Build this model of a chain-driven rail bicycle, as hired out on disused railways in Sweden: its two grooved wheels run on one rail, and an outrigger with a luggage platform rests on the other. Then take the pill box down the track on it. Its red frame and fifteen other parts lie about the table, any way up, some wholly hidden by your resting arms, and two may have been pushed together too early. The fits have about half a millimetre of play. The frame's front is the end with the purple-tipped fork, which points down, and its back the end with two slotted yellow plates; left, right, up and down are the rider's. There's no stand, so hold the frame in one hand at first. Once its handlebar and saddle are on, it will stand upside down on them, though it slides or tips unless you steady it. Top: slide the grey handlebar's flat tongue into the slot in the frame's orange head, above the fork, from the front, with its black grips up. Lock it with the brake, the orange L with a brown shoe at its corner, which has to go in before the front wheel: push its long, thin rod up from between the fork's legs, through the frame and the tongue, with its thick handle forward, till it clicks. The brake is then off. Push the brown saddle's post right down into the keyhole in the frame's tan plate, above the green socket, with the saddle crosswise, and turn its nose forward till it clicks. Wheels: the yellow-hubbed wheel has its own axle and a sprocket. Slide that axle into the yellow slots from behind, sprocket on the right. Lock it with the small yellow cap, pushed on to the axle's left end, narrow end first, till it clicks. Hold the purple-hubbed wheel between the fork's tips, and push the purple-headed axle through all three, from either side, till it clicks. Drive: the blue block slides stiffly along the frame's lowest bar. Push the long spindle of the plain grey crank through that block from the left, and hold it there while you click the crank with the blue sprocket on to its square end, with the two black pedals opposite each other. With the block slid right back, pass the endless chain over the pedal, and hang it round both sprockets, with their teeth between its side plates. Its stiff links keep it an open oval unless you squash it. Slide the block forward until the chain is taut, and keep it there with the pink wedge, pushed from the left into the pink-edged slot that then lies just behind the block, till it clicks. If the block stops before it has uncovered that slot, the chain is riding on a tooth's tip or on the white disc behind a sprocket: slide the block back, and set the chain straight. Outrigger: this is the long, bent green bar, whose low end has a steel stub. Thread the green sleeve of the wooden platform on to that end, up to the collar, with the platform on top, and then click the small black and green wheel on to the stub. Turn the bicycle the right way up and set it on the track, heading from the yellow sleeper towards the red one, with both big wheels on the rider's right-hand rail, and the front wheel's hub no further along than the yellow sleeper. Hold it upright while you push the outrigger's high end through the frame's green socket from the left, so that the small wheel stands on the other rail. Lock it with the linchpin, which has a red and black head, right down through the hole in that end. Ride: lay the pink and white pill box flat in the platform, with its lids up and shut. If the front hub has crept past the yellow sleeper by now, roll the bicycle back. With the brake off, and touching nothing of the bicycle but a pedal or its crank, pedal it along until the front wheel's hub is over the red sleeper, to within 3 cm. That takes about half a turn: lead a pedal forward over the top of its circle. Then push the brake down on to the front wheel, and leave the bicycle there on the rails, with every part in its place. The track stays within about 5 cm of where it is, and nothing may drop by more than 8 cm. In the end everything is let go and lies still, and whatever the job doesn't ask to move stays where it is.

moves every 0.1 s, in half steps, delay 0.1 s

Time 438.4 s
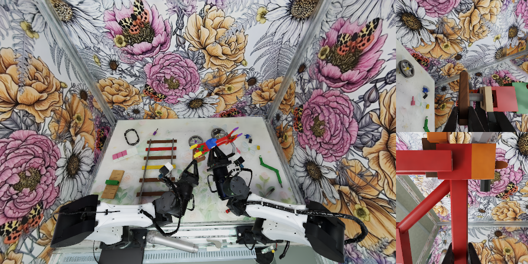C550 R522636346478473594470593520014 L504646332532486594529407477012

R512490499502502508490 L489544507495494512490
R512490499502504508490 L491540506495494512490
R512490499502502508490 L493536506495494512490
R512490499502502508490 L493532504495494512490
R512490499502502508490 L495528503495494512490
R512490499502502508490 L493528506495492512490
R510490499502502508490 L492528508495492512490
R510490499502502508490 L492528508495492512490
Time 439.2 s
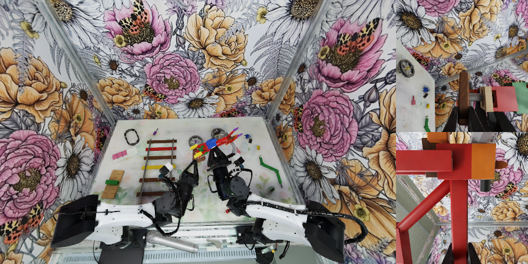C550 R522637346478473594470593520014 L505646332532486594529407476012

R510490499502502508490 L491528506495492512490
R508488500502502506490 L489528507495492512490
R508488500502502506490 L490528509495492512490
R508490500502502506490 L490528509495490512490
R508488500502502506490 L490528509495490512490
R506490500502502506490 L489528507495490512490
R506490500502502506490 L487530507495490512490
R506490500502502506490 L489528507495492512490
R506490500 L489528507495492512490
R506490500 L489528507495492512490
R506490500502502506490 L489528507495492512490
R506490500 L489528507495492512490
R506490500 L489528507495492512490
R506490500502502506490 L489528507495492512490
R506490500502502506490 L489528507495492512490
R506490500502502506490 L489528507495492512490
R506490500502502506490 L489528507495492512490
R506490500502502506490 L489528507495492512490
R506490500502502506490 L489528507495492512490
R506490500 L489528507495492512490
R506490500 L489528507495492512490
R506490500502502506490 L489528507495492512490
R506490500502502506490 L489528507495492512490
R506490500 L489528507495492512490
R506490500 L489528507495492512490
R506490500502502506490 L491526506495492512490
R506490500502502506490 L491524506495492512490
R506490500 L493518506495492512490
R504490501 L495512503494492510490
R504492501 L495512503496492509490
R502494499 L494512502496492509490
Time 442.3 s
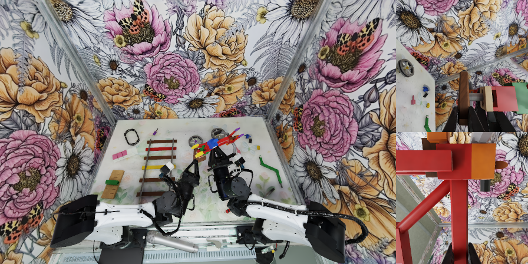C550 R523636346479472594468593520014 L505645332533487593530407476012

L492514502496492509490
L492516502496492509490
L492516502496492509490
L490516503496492509490
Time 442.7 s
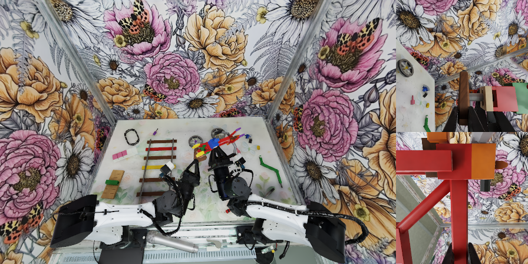C550 R524636346480472594468592521014 L506645332533487593530408476012

L490518503496492509490
L490518503496492509490
L490518503496492507490
L492516502496492507490
L494510502497496505490
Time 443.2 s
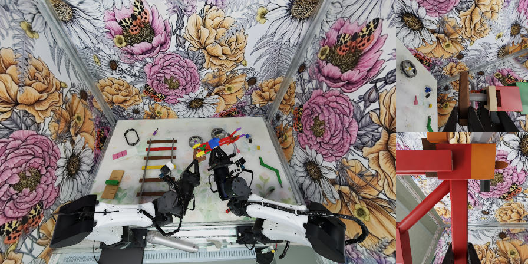C550 R524636346480472594467592521014 L505646332531488594532408478012

L496506501
R496500501 L498504501
R496500501
R496500501
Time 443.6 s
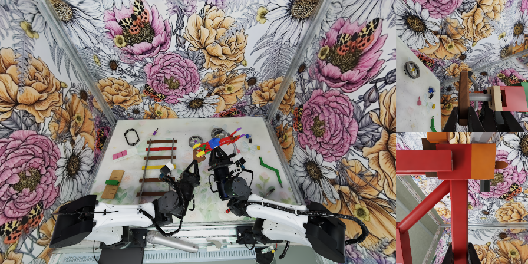C550 R524635346480471594467592521014 L505646332530490595534408479012

R496500501
R496502501
R496502501 L501496498
R496502501 L503490497
R496502501 L507482496
R496504501 L511474493
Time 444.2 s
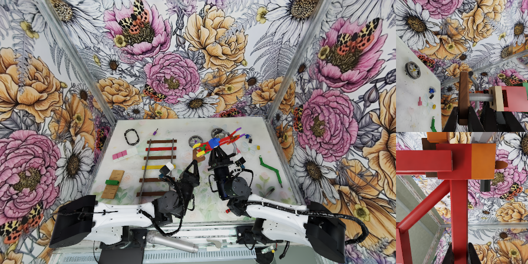C550 R524635346480471594466592521014 L504646332530490595535409480012

R493522504495500489490 L516458490502504493490
R487542507491500480490 L519442485507508486490
R484562508486500471490 L520430482510512483490
R480578511484502463490 L520422480512514482490
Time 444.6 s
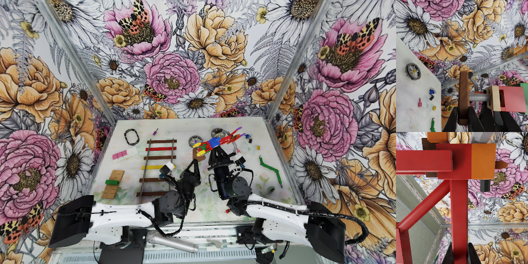C550 R524634346480470593465591522014 L505644331528491596535409481012

R480576511485502465490 L516432481507512480490
R482576511485502465490 L516436481502512477490
R482578511482502463490 L516438483505514472490
R480578511482502463490 L514442484510518468490
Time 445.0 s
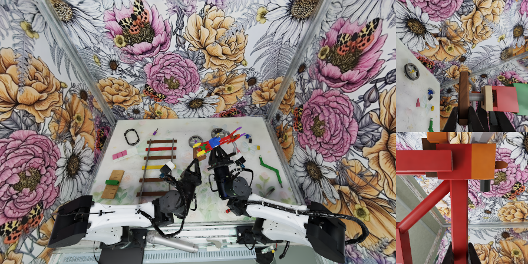C550 R524634345480470593465591522014 L506642331528491596535408481012

R480580511482502463490 L514440484511516472490
R480580511482502463490 L512442484513516478490
R487558507487502474490 L510464491509512487490
R493534504492502486490 L507484496507508494490
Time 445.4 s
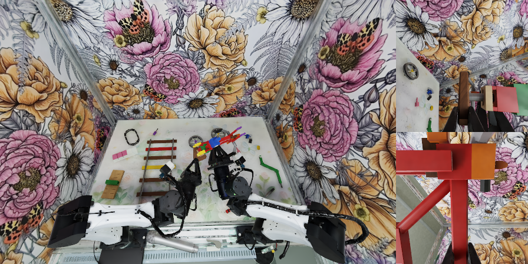C550 R524633345480470593465591522014 L506642331527491596535408481012

R495526503493502489490 L506494498503506497490
R499516502496500493490 L504504501502504499490
R499516502496500493490 L504504499
R499518502496500493490 L504502499
R497518503496500493490 L504504499
R497518503496500493490 L504504499
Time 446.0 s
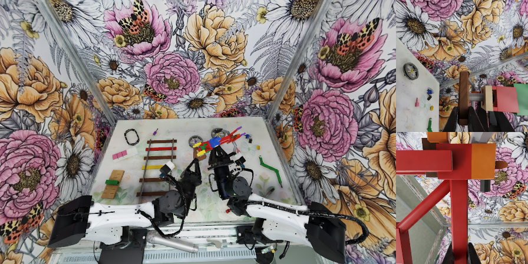C550 R524633345480470593465591522014 L506642331528491596535408481012

R497518503496500493490 L504502499
R497518503496500493490 L504502499
R499516502497502495490 L504502501
R499516502497502495490 L504500501
R501514502 L506500500
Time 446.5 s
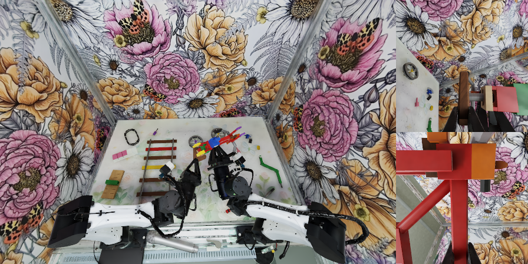C550 R524633345479470593465591522014 L505642331528491596534408481012

R501514502 L506500498
R501514502 L504500499
R499514502 L504502501
R501514502 L505506505502502501490
R498512501 L504510507
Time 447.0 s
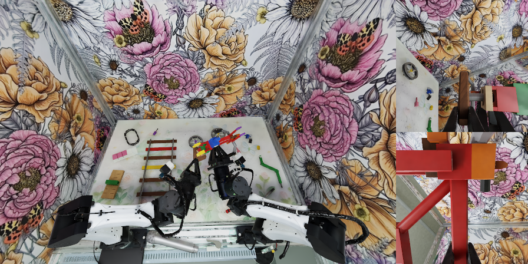C550 R524634346480470593465591522014 L505642331529490595534408480012

R498512501 L504512507
R496508501 L503510505
R496504499 L503506503
R496502499 L501504504
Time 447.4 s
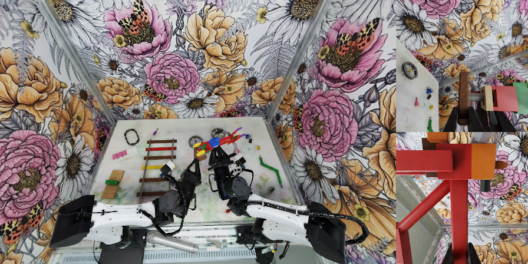C550 R524635346481471594467592521014 L506643332530490595534408479012

R496502499 L501504504
R496502499 L501502504
R496502499
R488522503495498489490 L505484497503502495490
